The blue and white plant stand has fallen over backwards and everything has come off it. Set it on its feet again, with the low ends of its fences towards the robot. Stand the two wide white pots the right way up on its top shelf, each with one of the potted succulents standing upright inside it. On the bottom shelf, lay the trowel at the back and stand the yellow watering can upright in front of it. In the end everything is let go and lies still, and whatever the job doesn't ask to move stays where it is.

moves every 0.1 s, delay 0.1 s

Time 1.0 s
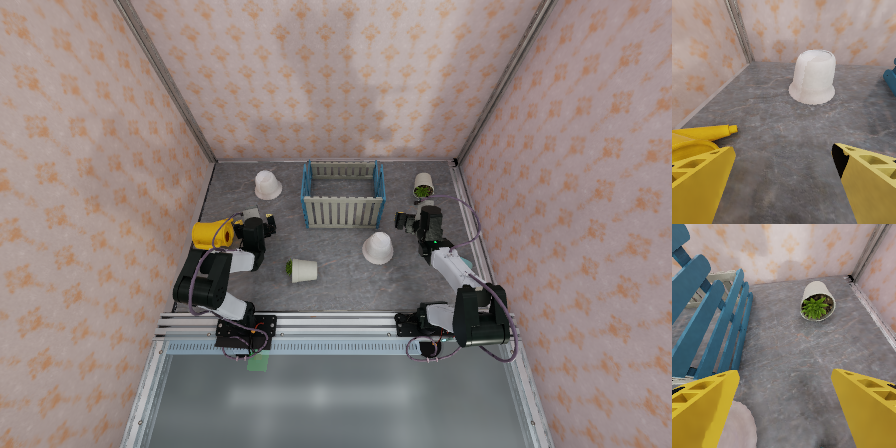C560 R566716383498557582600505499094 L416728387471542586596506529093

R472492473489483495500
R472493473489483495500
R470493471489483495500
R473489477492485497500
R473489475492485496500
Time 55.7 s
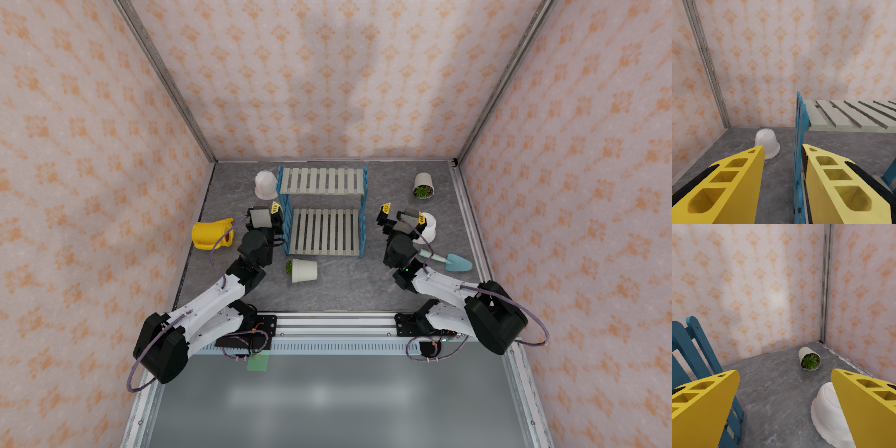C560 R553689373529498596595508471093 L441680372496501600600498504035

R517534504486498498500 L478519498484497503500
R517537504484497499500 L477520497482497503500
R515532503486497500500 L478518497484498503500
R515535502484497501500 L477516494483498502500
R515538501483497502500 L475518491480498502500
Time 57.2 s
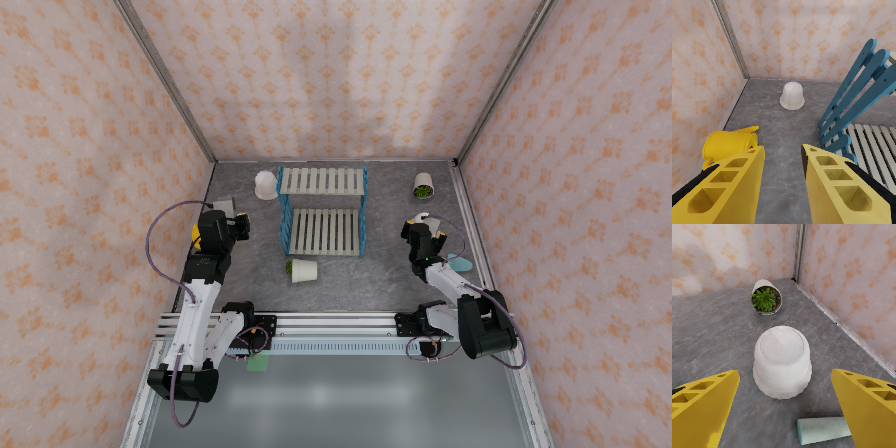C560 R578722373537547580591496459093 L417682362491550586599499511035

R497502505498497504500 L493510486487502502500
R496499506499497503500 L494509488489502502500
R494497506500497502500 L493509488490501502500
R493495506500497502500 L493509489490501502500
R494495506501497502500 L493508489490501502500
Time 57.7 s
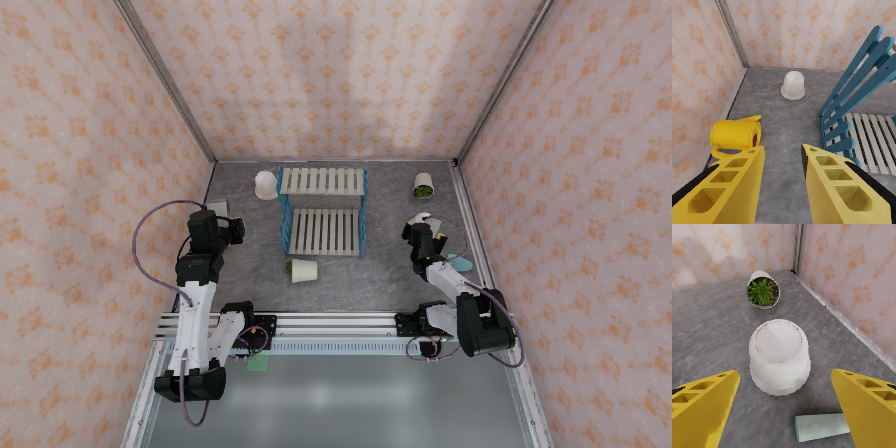C560 R579725372537551578591497459093 L415682357493558581599498510035

R494494507501497502500 L493507491492501502500
R495495505 L494508494493500502500
R496497504 L496509497494501503500
R498499501 L496508498495501503500
L496507500496500503500
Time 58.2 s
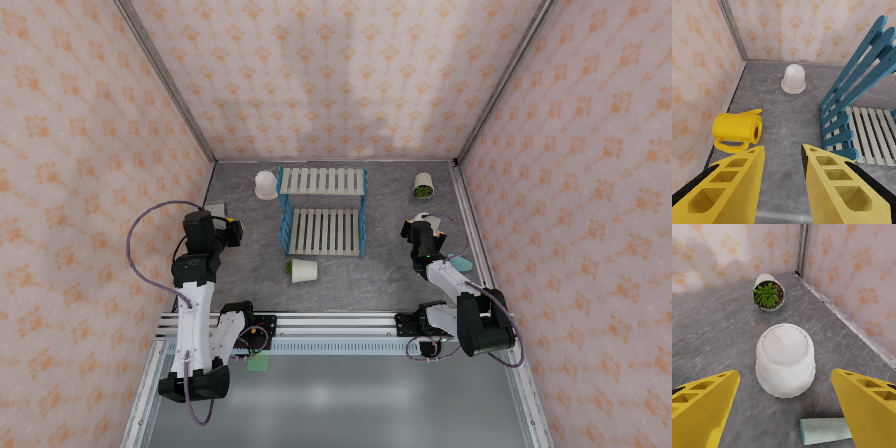C560 R578723374534551579592499461093 L414682355494561579599498510035

L495506500496500503500
L495505500496500503500
L496503500498499503500
L497502500
L498501499
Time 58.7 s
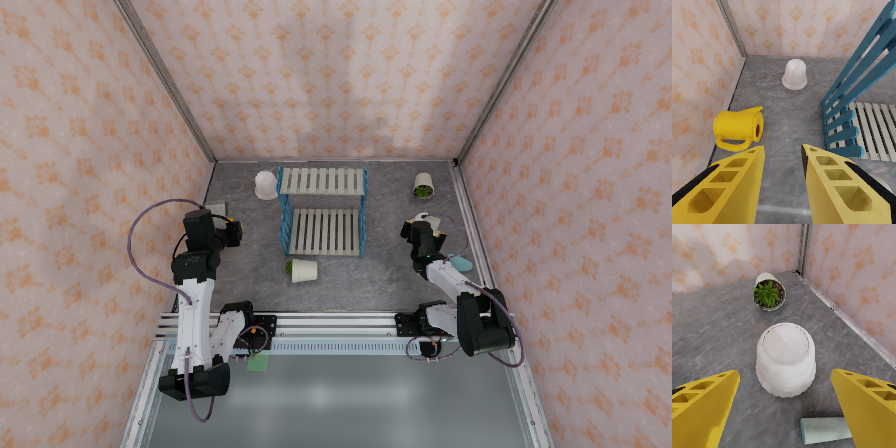C560 R578723374533551579592499462093 L414683355493564577600500509035

hold
R502501503
R503503506
R506507514 L499502500
R508508520 L499502500
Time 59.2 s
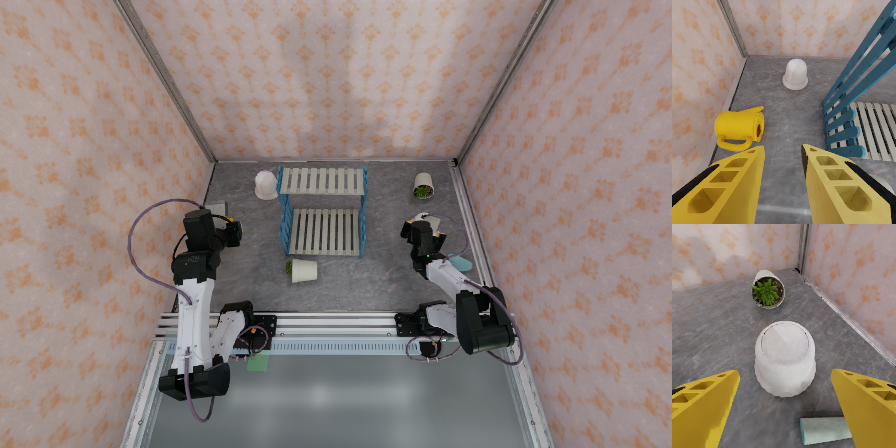C560 R578725374534553578592498461093 L413683355492564577600501509035

R506502519504499499500 L499502500
R503497520506498499500 L500502500
R502494520507498499500 L500502501
R503495520506498500500 L500502501
R503496518505498500500 L500502501
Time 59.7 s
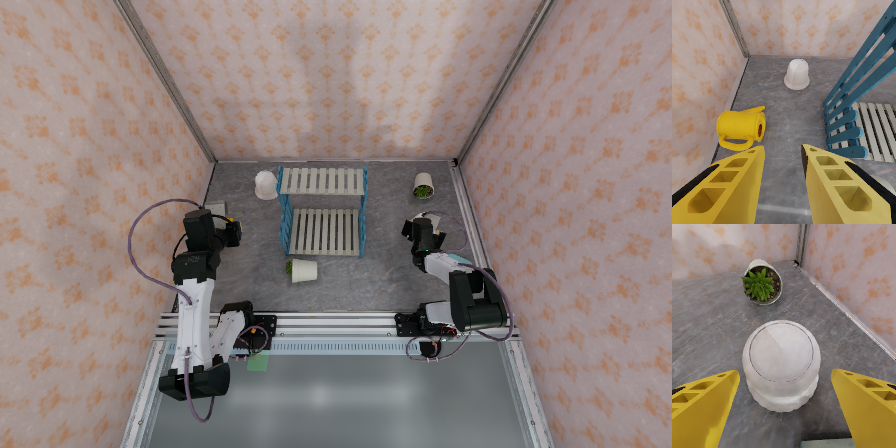C560 R581730379535555576592497460093 L413683355491564576599501510035

R502494516506498499500
R502495515505498499500
R502496514505498499500
R503496514505499499500
R502495512505499499500
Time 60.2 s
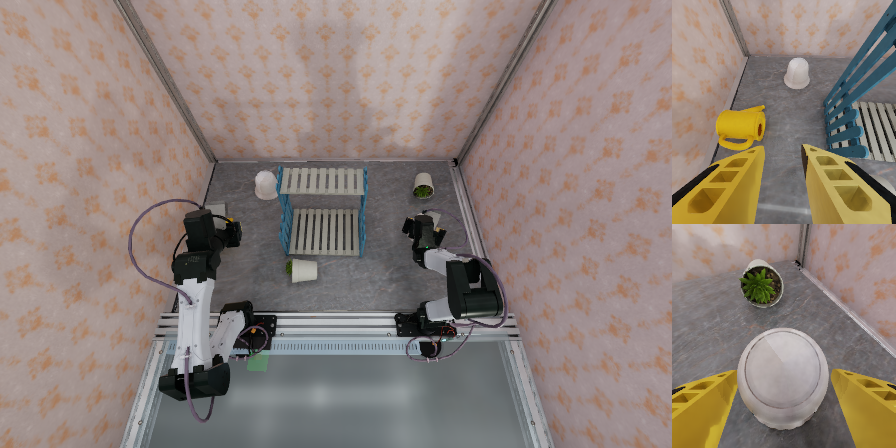C560 R582732382534555576592498461093 L413684355491564576599501510035

R501494510505499499500
R501493508504499499500
R501493507504499499500
R501494506504499499500
R501495505503499499500
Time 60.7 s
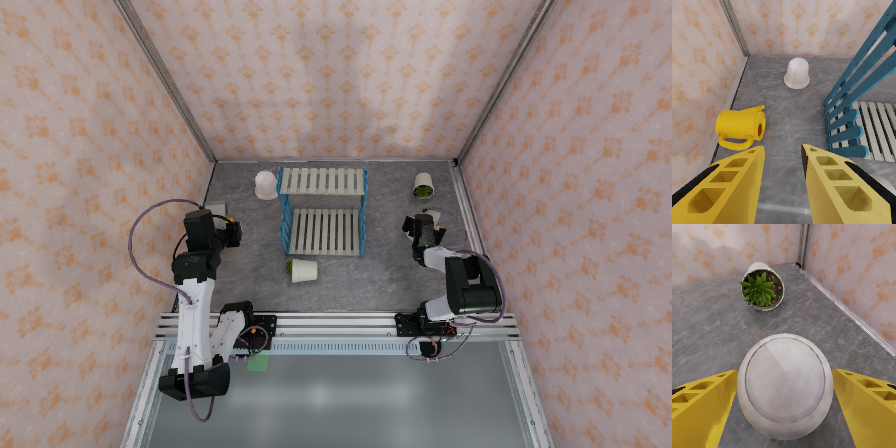C560 R582732384534554577592499461093 L413684355491564576599501510035

R501496504503499499500
R500497502
hold
hold
R500502499
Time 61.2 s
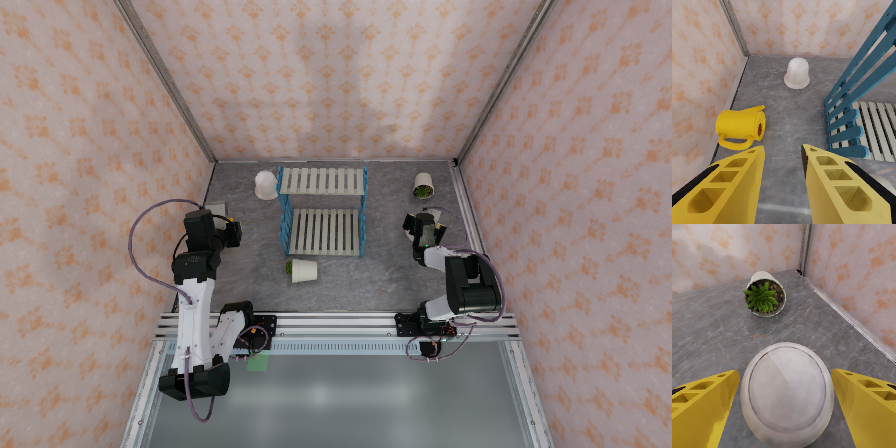C560 R583730386534551579592499461093 L413684355491564576599501510035

R500503498
R500503498
R500503498
R500503498
R500503498
R500503498
R500503498499500500493
R500502498499500500493
R500502498499500500486
R500502498499500500486
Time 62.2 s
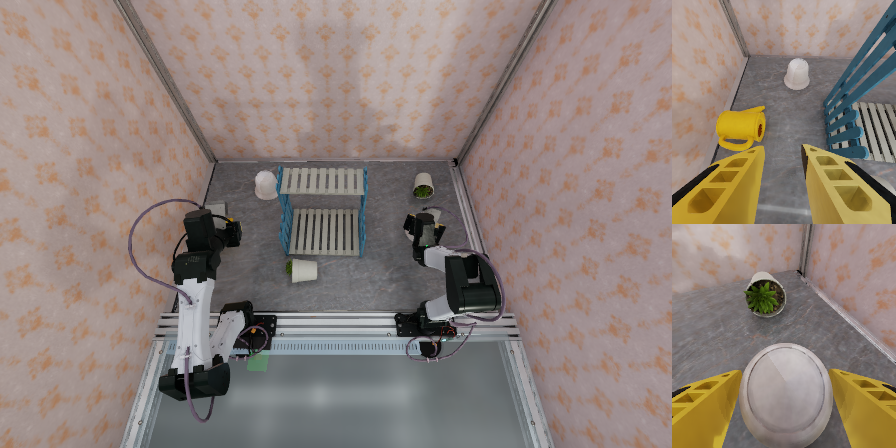C560 R583730386534550579592499462086 L413683355491564576599501510035

R500502498499500500486
R500502498499500500493
R500502498499500500493
R500502498499500500493
R500502498
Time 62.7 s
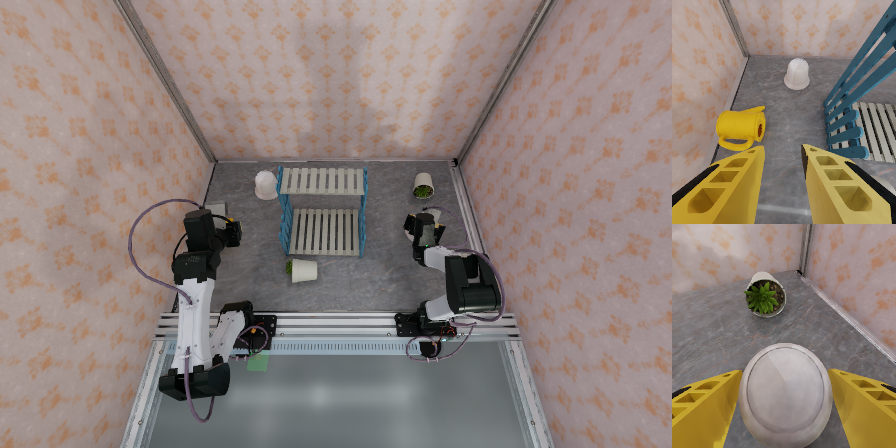C560 R583730386534550580592499462085 L413683355491564576599501510035

R500502498
R500502498
R500502498
R500502498
R500502498
R500502498
R500502498
R500502498
R500502499
R500502498
R500502499
R500498499 L507501502501501497511
R500494499 L513502505503501495511
R499483499 L526503510506502490506
R499473500500500501490 L535503513509502486500
R499471503 L528498512510500487500
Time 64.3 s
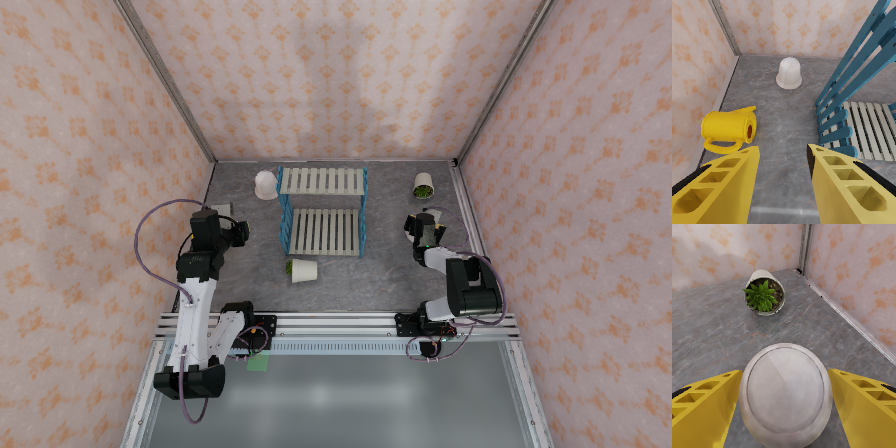C560 R583730384534552578592498462085 L419686357499564577600495506046

R495461508504501504490 L528493512512498486500
R490452511507501507490 L530489513514498484500
R490451513509501507490 L527490511512498485500
R484448511511501510490 L529489510512498483500
R480449507510501513490 L532487511512498482500
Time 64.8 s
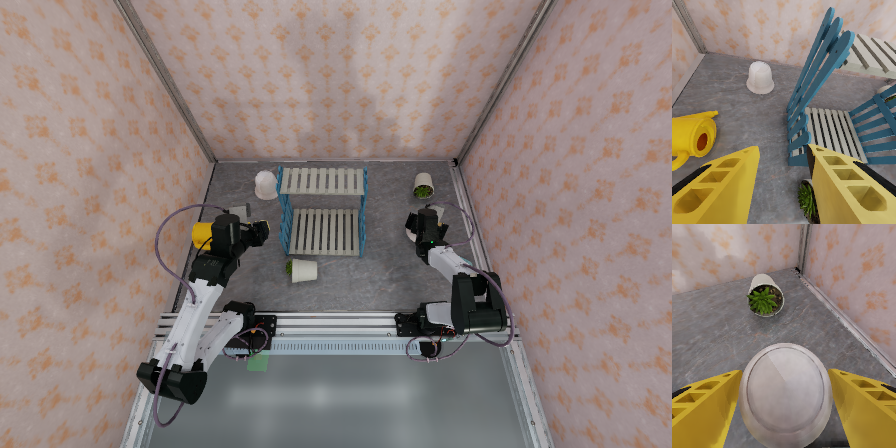C560 R582722382533556576592499461085 L433689360514556582597477499046

R481453507510501513490 L527487509511498484500
R480448505511502515490 L530485509511498482500
R478447502511502517490 L531483509512497481500
R480452502510502515490 L526485508510497483500
R479448500511502516490 L530484507509498482500
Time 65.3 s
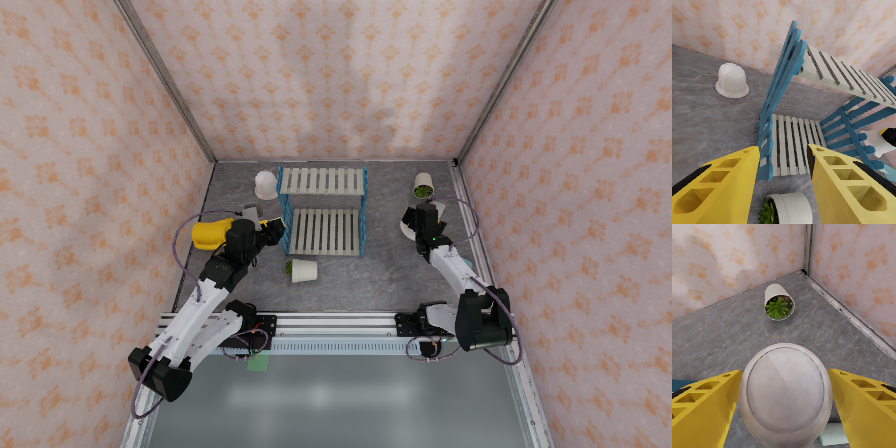C560 R575712381526557578591513460085 L448688361528544586591458492046

R478448497511503517490 L531482508510498480500
R480452498511502515490 L527484507509498483500
R480449496512503516490 L531485505508500482500
R480448494511503517490 L532480504508499480500
R482451495511503516490 L528480503508499482500
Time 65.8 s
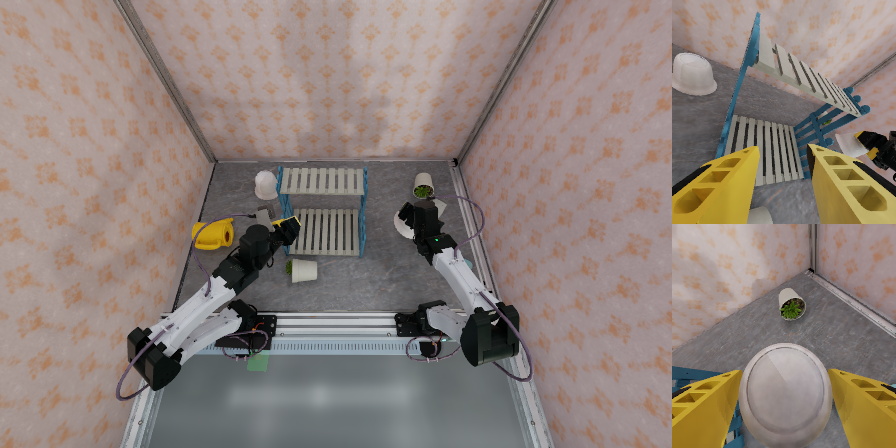C560 R568703377519557580587528460085 L461686361539531587580442485046

R482447494512503517490 L530477501508500481500
R482446491512504518490 L530475501508500479500
R483450492511503516490 L527478500507500482500
R483447491511503517490 L529476498507501481500
R485447489511504517490 L529473497507501479500
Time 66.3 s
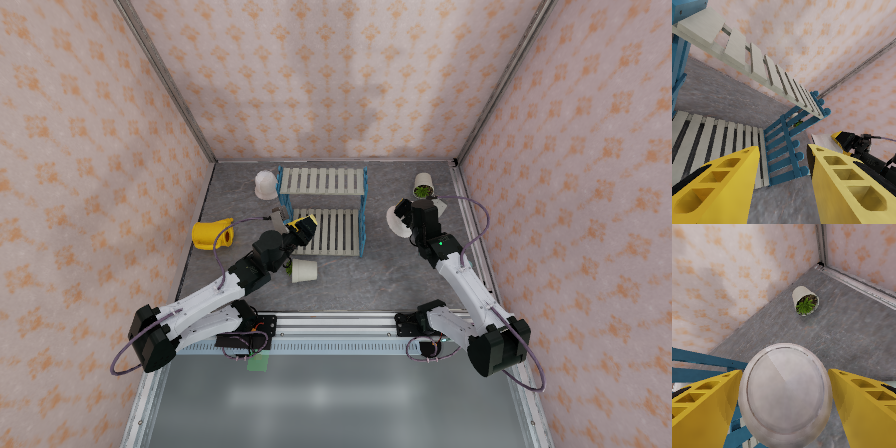C560 R561692373510556582581544461085 L475681360549517586565428477046

R487451490511504516490 L526474497507500481500
R487448489511505517490 L526473495507501481500
R488447488511506517490 L527470494507501480500
R489449491511505515490 L523472495506501482500
R488446489512506517490 L527468493507503480500
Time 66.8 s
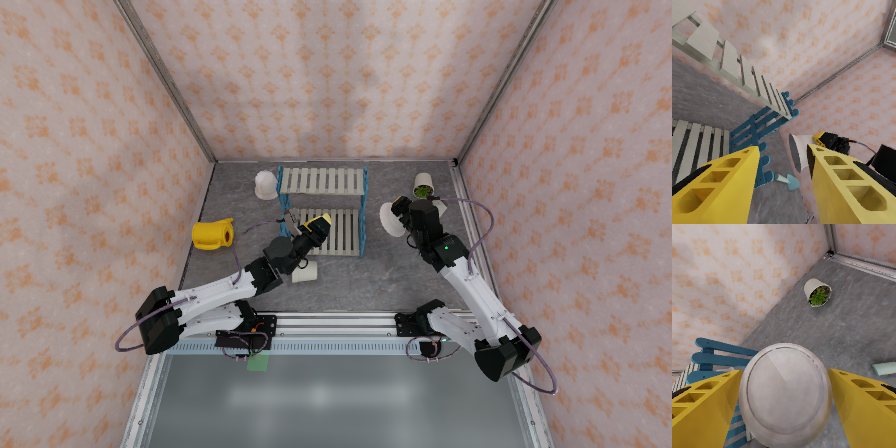C560 R554683368501554584573557462085 L488675357556501583548418469046

R488445487511506519490 L530459491509503476500
R483440485511505522490 L537453487510505473500
R483439485511506524490 L539446485511506471500
R486445487510506522490 L530445488510505472500
R490453490509506519490 L520449490509504475500
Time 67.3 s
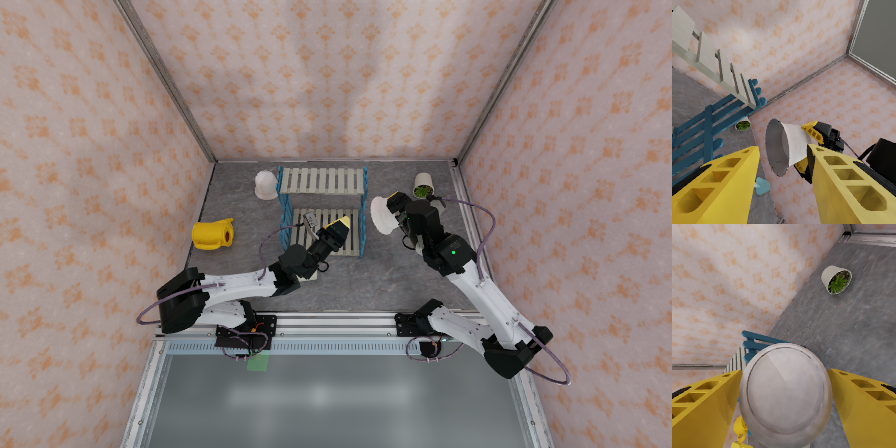C560 R545670362491549587561572466085 L503669351562483577526412459046

R494461493508506516490 L513458492507502480500
R496465496507506513490 L511466493505502484500
R497466497507505512490 L511473494504502488500
R500468500507505510490 L507480497503501491500
R500470501507505509490 L507484497503501493500
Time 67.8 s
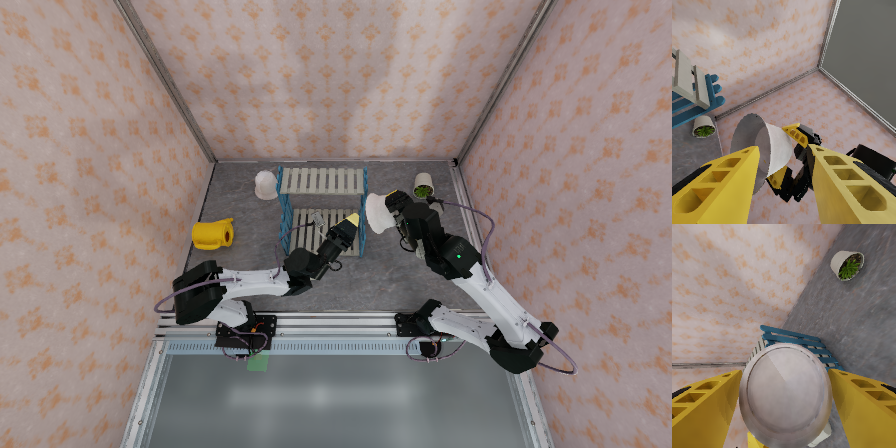C560 R540664358486546588551579467085 L509659348560466572507412453046

R499471501506504508490 L508486497502501494500
R497470500506503509490 L510486496502501494500
R496469500507503509490 L511486496502501494500
R496470499507503509490 L510486496502501494500
R498472501507504508490 L508488498502501495500
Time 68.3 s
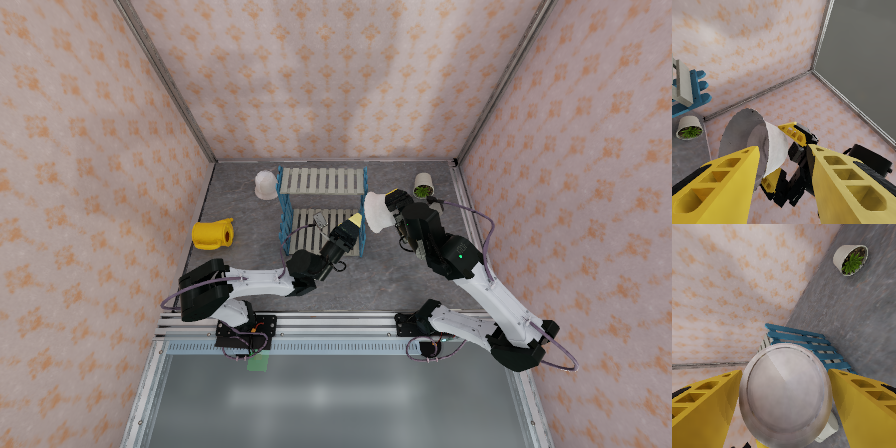C560 R539662357484545588547582467085 L511657347559461570501413451046

R501473502506504507490 L506490499501500496500
R502474503506504506490 L504491500
R502475503506504506490 L505492501
R502475503506504506490 L505493501
R502476503506504506490 L505493501
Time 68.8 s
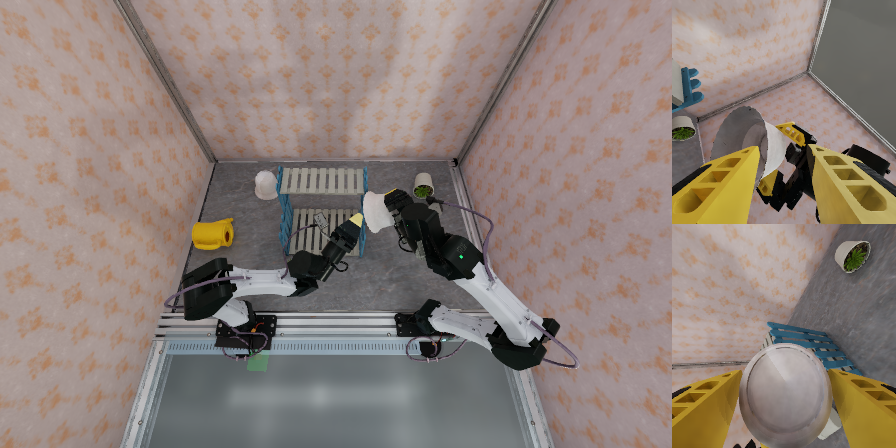C560 R538661357484544588545583467085 L512656346558458570498413450046

R501479503506503505490 L504496500
R501487502504502503490 L503499500
R500492502503501502490 L502501501
R498493502503500502490 L501501501
R498494502502500502490
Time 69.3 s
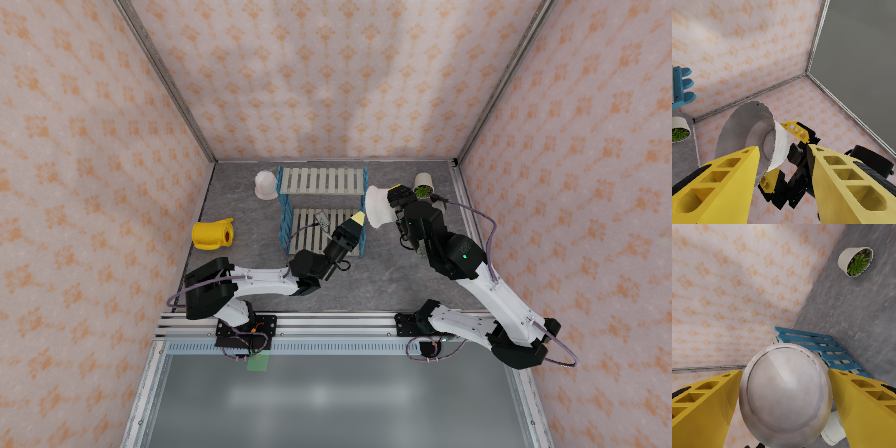C560 R539656357485541590542585468085 L513654346558457570496413450046

R498496501
R499497500
hold
hold
hold
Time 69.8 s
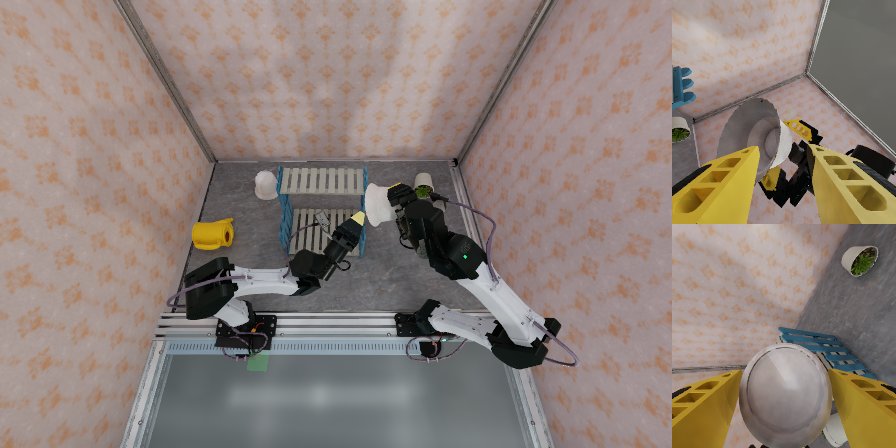C560 R538655358485539591541586470085 L513654346558457570496413450046

hold
L502501502
L504501504
L509500508500501499500
L513500511499501498500
L515499513
L512496514
L507495511
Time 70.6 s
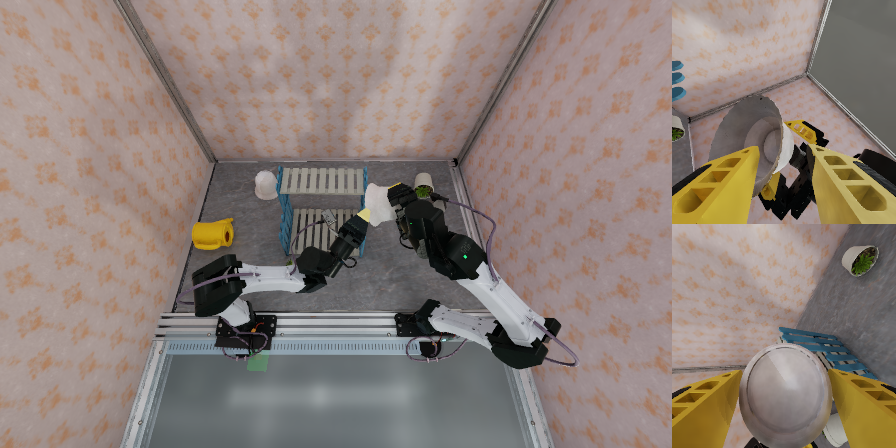C560 R538655357485539591541586470085 L517653349557457570494413451046

L508498509
L509501507500503502500
L511502508500503503500
L511502508501503504500
L509503505501503503500
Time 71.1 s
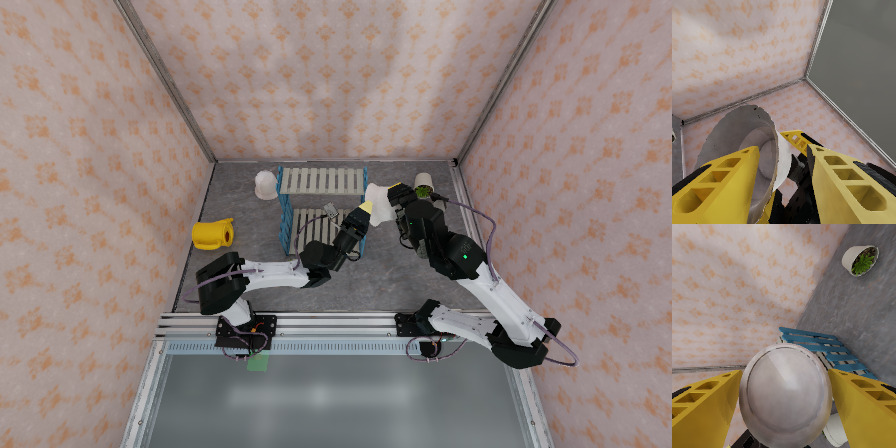C560 R538655357485539591541586470085 L518650352555455571492413451046

L510503505501503503500
L510503506500503503500
L509503505501502503500
L508503503501503503500
L507504501501503503500
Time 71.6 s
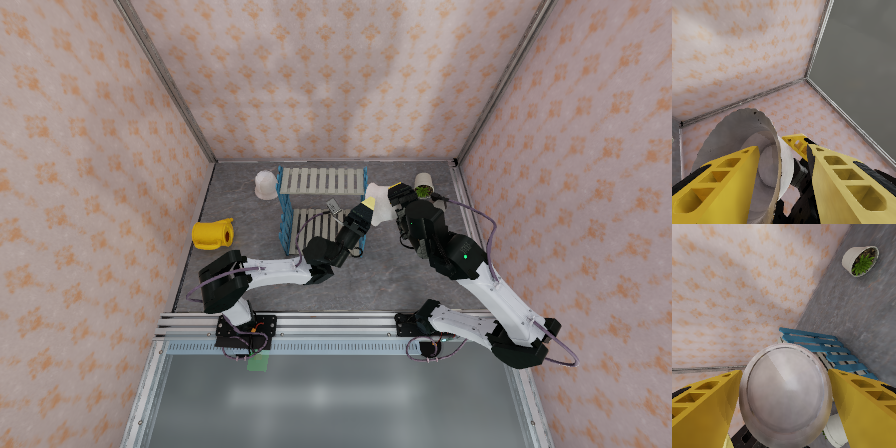C560 R539655358485539591540586470085 L520649354555455571492413451046

R499502500 L506504500501503503500
R499502500 L506504500501503503500
L506504500501503503500
R499502500 L506504500501503503500
R499502500 L504503500
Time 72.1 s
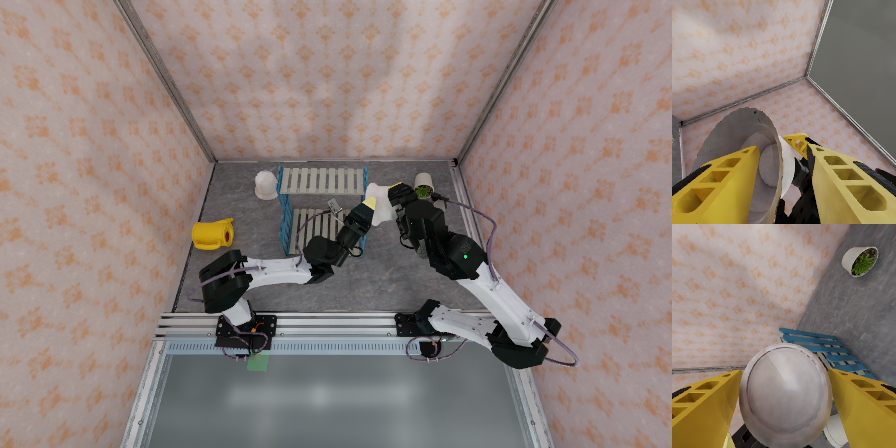C560 R539655358485539591540586470085 L520649355556456570493413451046

R499502500 L503502500
hold
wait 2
R499502500
hold
L499500500500499500460
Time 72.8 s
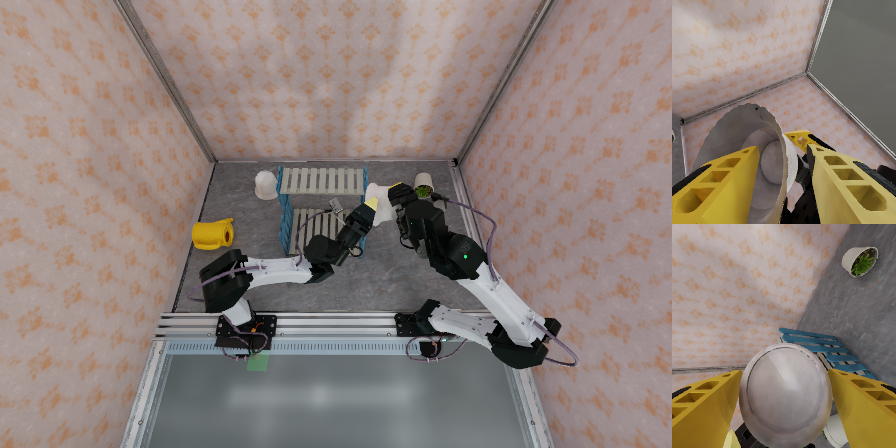C560 R539655358485539591540586470085 L521650355558456569493413450046

L499500500500499500460
R499503500 L498495497500500498475
R496499500 L496498501498498497490
R496499500 L495498501497498497490
R496499500 L496498501498498497490
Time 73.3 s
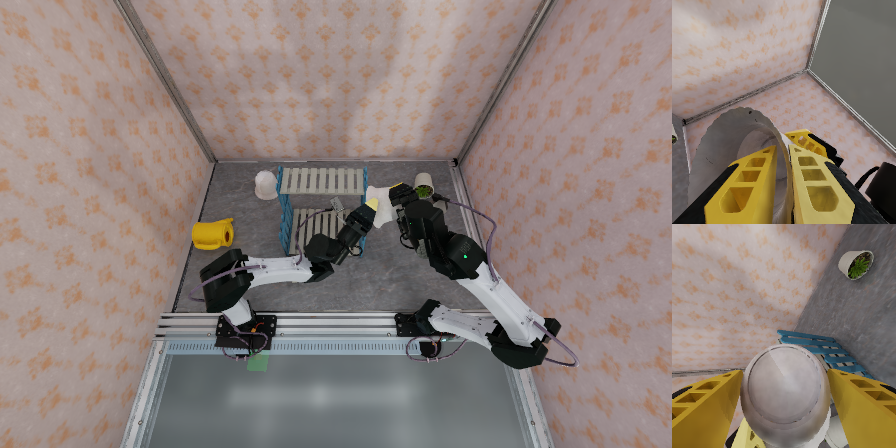C560 R540655358487539591541586469084 L522651355560457567495414449011

R496499500 L496498500498499497490
R497499500 L496498500498499497490
R497499500 L496498501498499497490
R497499500 L496498501498499497490
R497499500 L496497501499499497490
R497499500 L497497501
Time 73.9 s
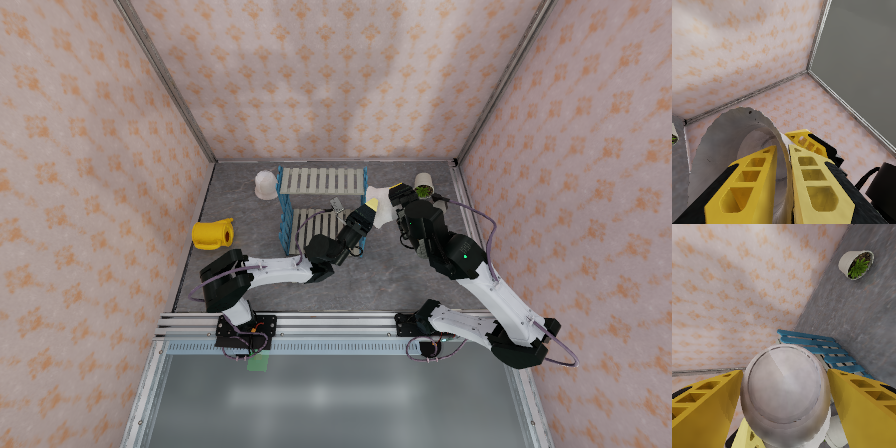C560 R540655358487539591541586469084 L522651355559457568496414449011

R497499500 L497497501
R497499500 L497497501
R498499500 L497497501
R498499500 L497497501
R498499500 L497497501
R498499500 L497497501
R498499500 L497497501
R498499500501499501514 L498497501
R498499500501499501510 L498497500
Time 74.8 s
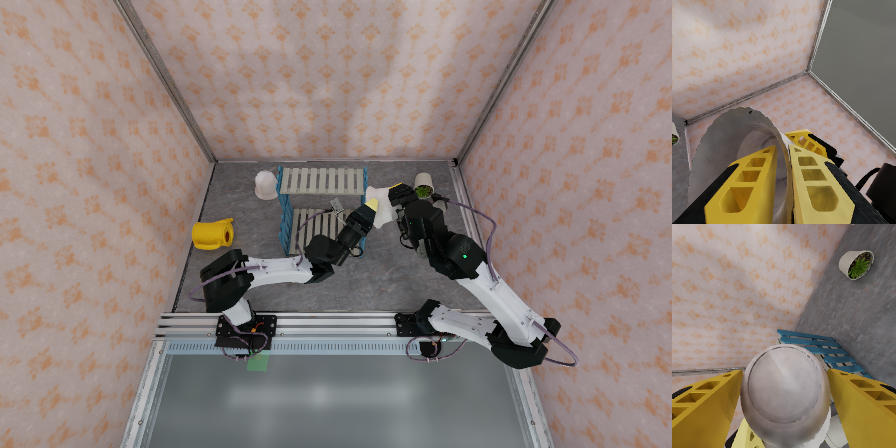C560 R539655358486539591541586469085 L522651355558457569495413450011

R499500499500499501508 L500497498
R510502500499504497500 L504499496504501505490
R513503500499505496500 L505500496505501507490
R513503500499506496500 L506500496505501507490
R513502496499505496500 L506501496505501507490
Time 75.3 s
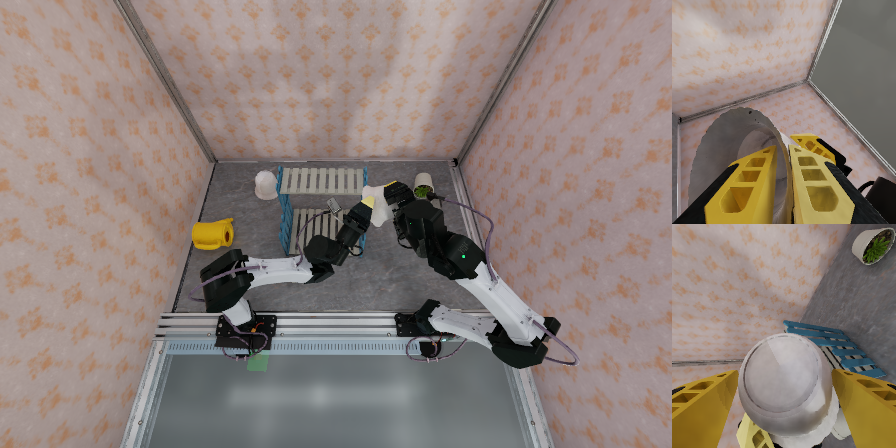C560 R535654358479538590539588473093 L520650356554456572489412455011

R513500492499505496500 L506501496505501506490
R513496482499504497500 L504501497503501505490
R512490473499504498500 L503501498502500504490
R515488473497504497500 L501502500
R519489478496506495500
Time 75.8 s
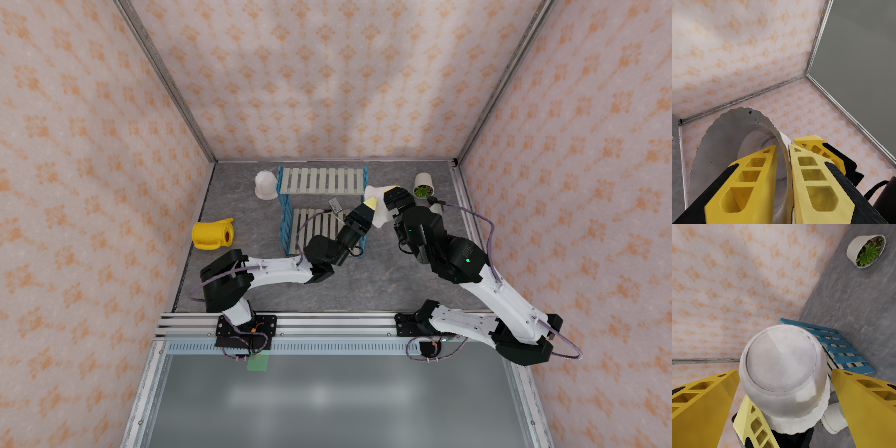C560 R535653352479539590542587472093 L521650355557456569493413450011

R521501496492508491500 L496502501499499503491
R516513510488508487500 L492502500499499504490
R513522523484507485500 L482505498500497509490
R507529531481503484500 L473509495500496514490
R505531532480498485500 L470519495500496519490
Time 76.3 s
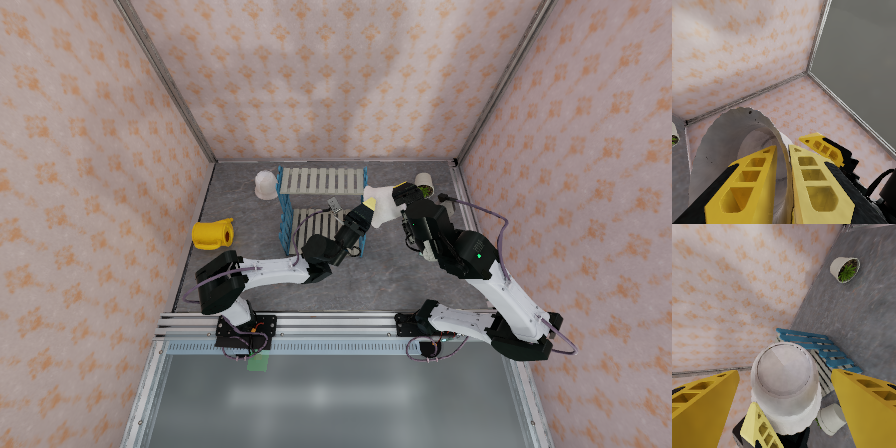C560 R542651354491547588543581461093 L519649354559458569497414450011

R505529531481494487500 L472527497499496523490
R503521520485493491500 L483529499499497520490
R504517520487492493500 L489533500499498521491
R506519523486491493500 L491534500499499523491
R508519524487492494500 L490533500499499521491
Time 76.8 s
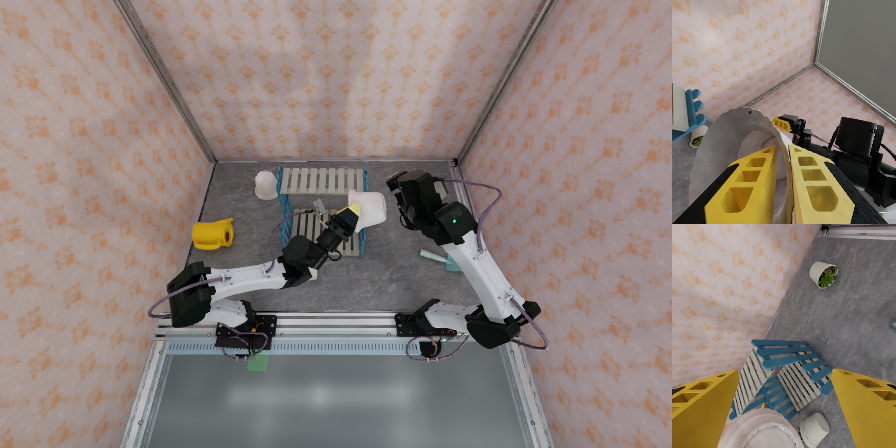C560 R545661367498564577552567446093 L510652351564468570516416448011

R509523526486491494500 L486526500500499521491
R509523525486490495500 L486523500501499521491
R510520525488490496500 L487524502501499520491
R512521526488490497500 L487523501501499521491
R514523526488489498500 L487524501502500522491
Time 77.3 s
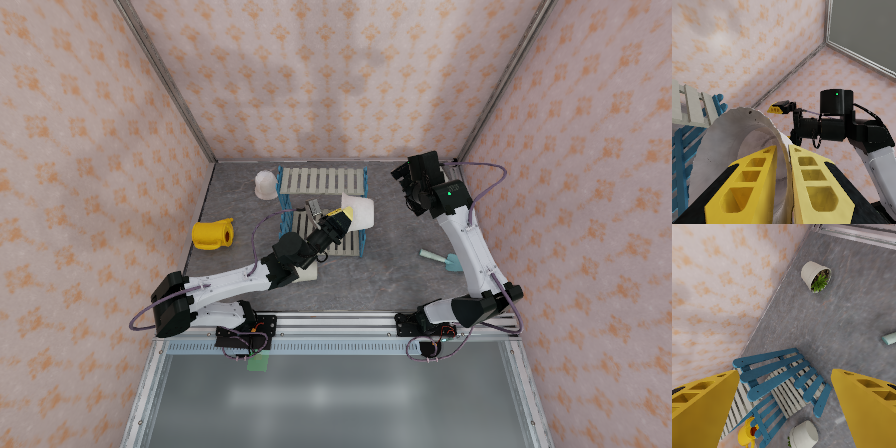C560 R551669380498574567557556440093 L505654350569480569533424445011

R513520524489489499500 L487522501502499521491
R514522524490489499500 L487517501503499521491
R515523524490488500500 L488514500503499521491
R514521521491489500500 L490510501503499519491
R516522523491488501500 L489502501505498518491
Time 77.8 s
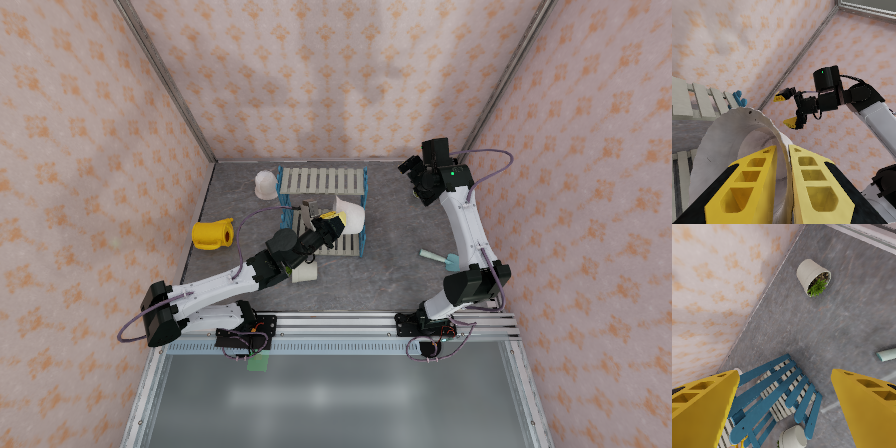C560 R560677391495581559562549439093 L500659350573496568551437442011

R516522523492487501500 L489498502506498518491
R515520520493489502500 L489497502505498516491
R517523519493489502500 L489495505506497517491
R517524520493488502500 L489494506506497518491
R515521519494489502500 L490494506505496516491
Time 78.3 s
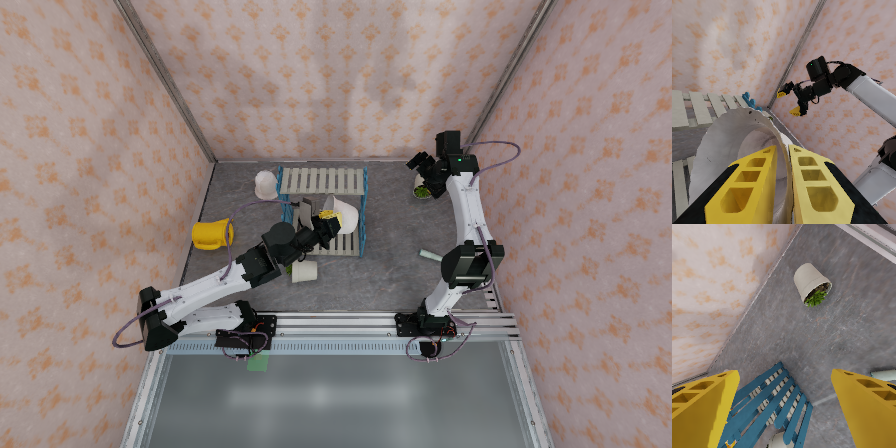C560 R568684400490584553567545441093 L498658349573507568563453438011

R517524519494489502500 L490492509506496518491
R518526519494488503500 L490493511506495520491
R515523516495489503500 L491494513505495517491
R517526517496489503500 L493497516505494519491
R516528517496488503500 L493502519504494522491
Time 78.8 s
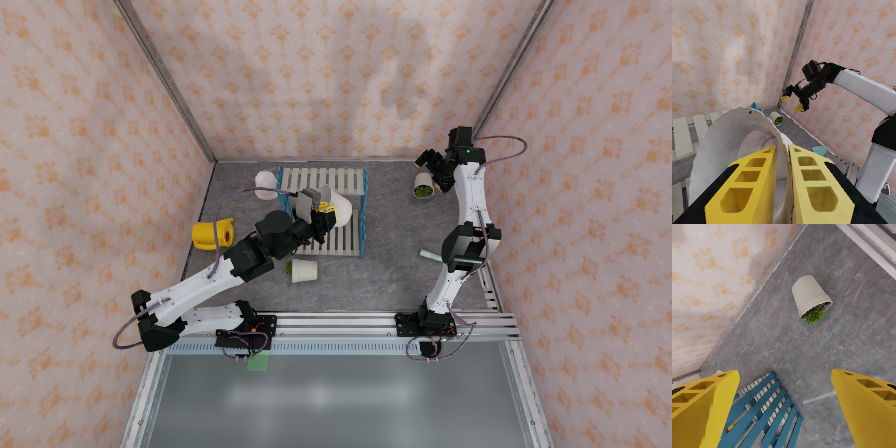C560 R578691410485585550572544446093 L495650350571514569570471434011

R513522516497489504500 L494503519503494520491
R516525518498490503500 L490501522504493520491
R516528519498489503500 L487500524505493522491
R512524515498490503500 L488501522504493519491
R514527518499490503500 L487502526505494520491
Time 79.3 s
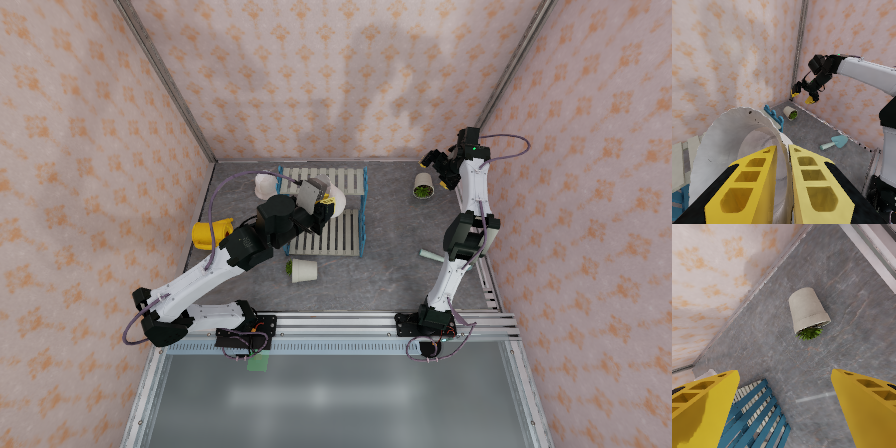C560 R586699418480585548576545453093 L493646355565524572575492434011

R515530519499490503500 L485504529504494522491
R511524516500491503500 L488505527503494519491
R512530517500491503500 L488507530503496520491
R512532519501490502500 L487510533502497523491
R509525518501492502500 L488509530502497519491
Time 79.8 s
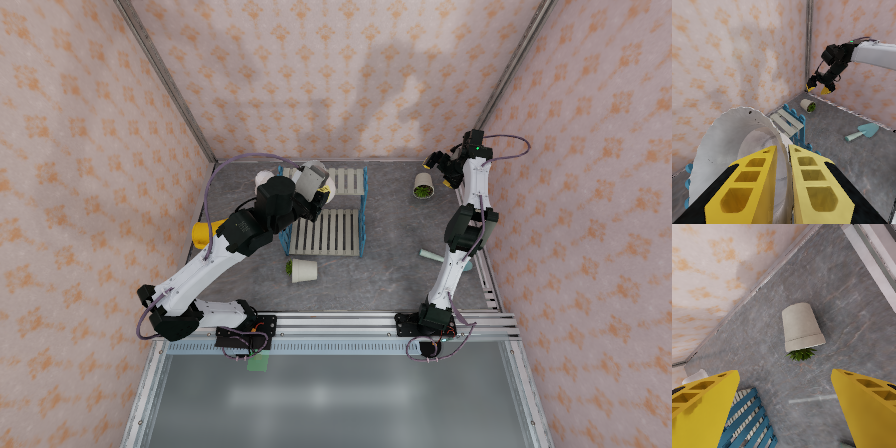C560 R592707424476585547579545460093 L488644363556533576577513437011

R509529520502491502500 L489514533500499520491
R508532521503491502500 L488519535499500522491
R506527518503492502500 L490516532499500518491
R505529517502492502500 L490521531498500517491
R503526515502493502500 L491523526497501515491
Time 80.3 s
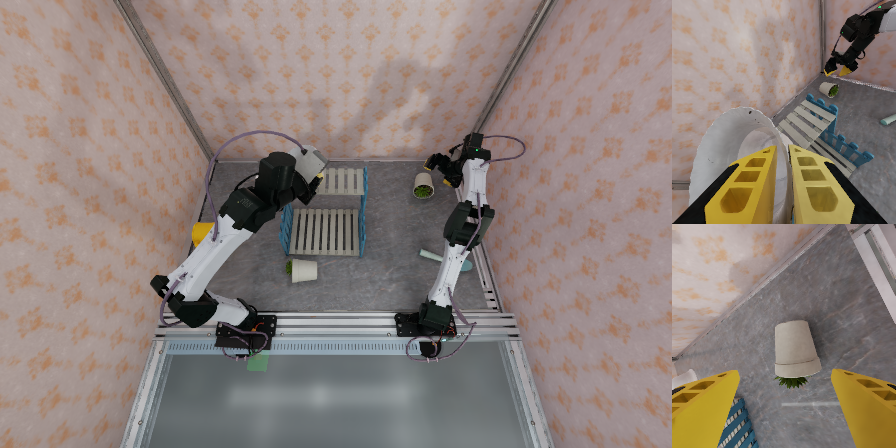C560 R596716431473584548583545467093 L483646375546543577572532439011

R502523515503493502500 L490520528498501514491
R501523511501494502500 L492519527498500512491
R501520510501494503500 L495517521498500510491
R501518509501495503500 L497515518498500508491
R499518505500496503500 L496513516498500506491
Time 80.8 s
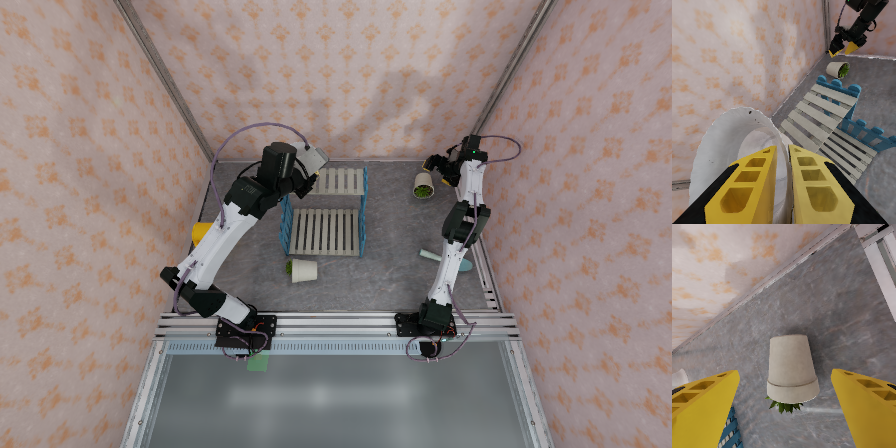C560 R597721437472582549585545473093 L480651382541551575565541436011

R499519502499496503500 L496513516498499505491
R499519502499496503500 L496513516498498505491
R498521503499496504500 L497513516498498505491
R499523503498496504500 L496513517498498505491
R499521504499497504500 L496513516498498504491
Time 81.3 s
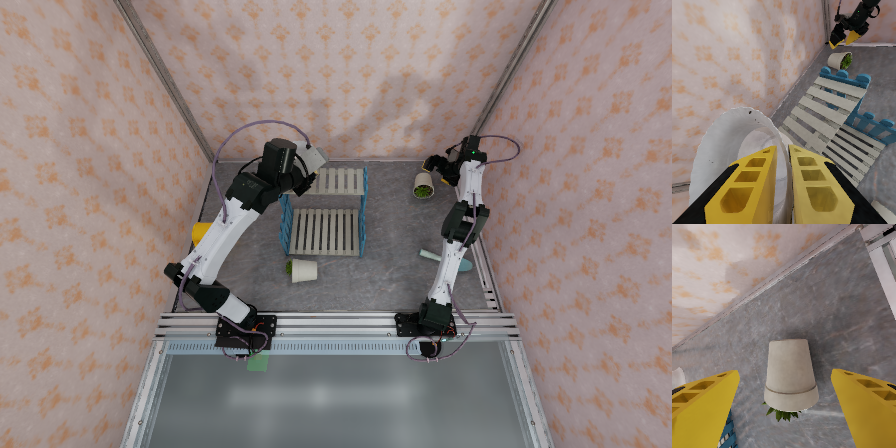C560 R597723438471582550586545476093 L478653385540554574562544435011

R499517502499497503500 L497511513498498503491
R499514500498498503500 L499510511498498502491
R499514500498498503500 L500508510
R499513500498498504500 L500508510499497500491
R498514499498498504500 L499508510499497500491
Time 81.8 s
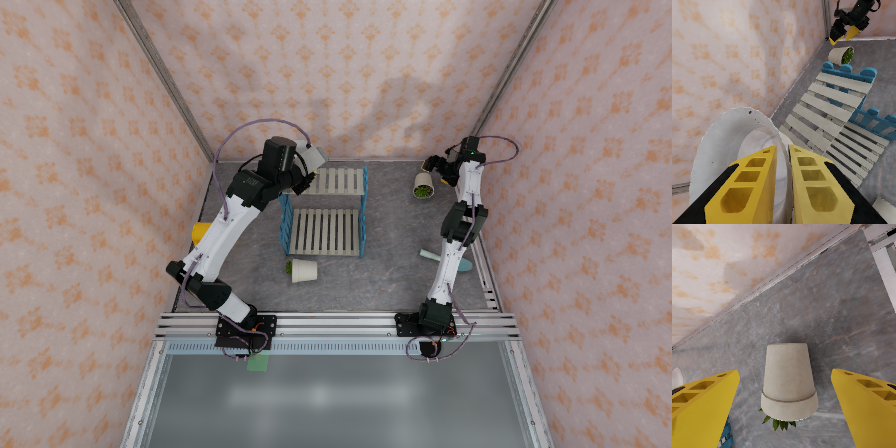C560 R597724439471581550586545477093 L478654386539556573560545434011

R498514497497498504500 L499509510499497500491
R498510496497499503500 L500508510499497500491
R499506496 L501506508
R498502497 L500503505
R499499498 L499498503
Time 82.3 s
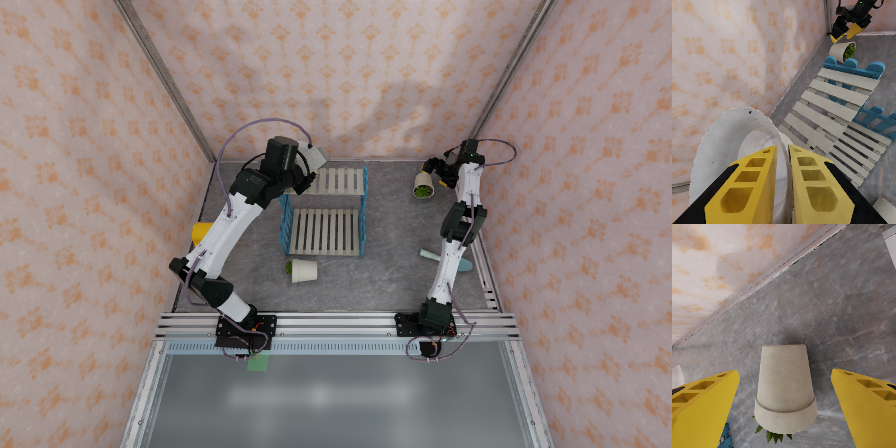C560 R597728439467581548585548477093 L478656388537558572560545433011

R499498499 L499497502
L499497502
L499498501
hold
hold
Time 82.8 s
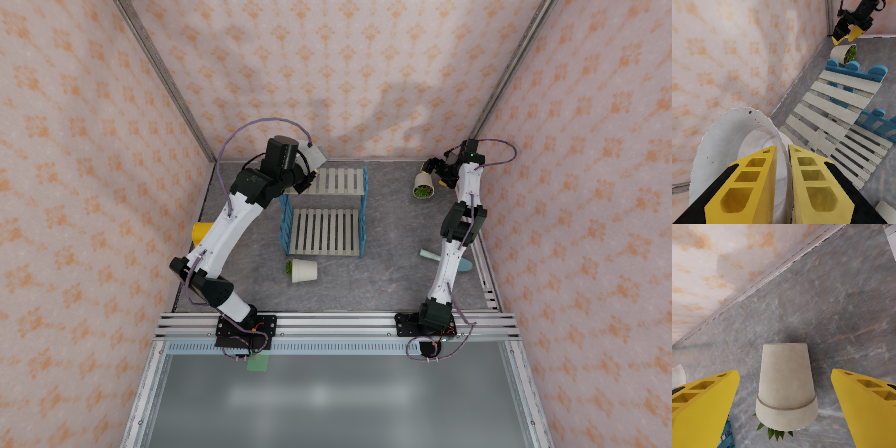C560 R597728439467581548585548477093 L478656389538557573561544434011

hold
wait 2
L499499499
R500501499 L499499499500500501491
R499502499 L499499499499500502491
R497505499501500499500 L499500497497499503491
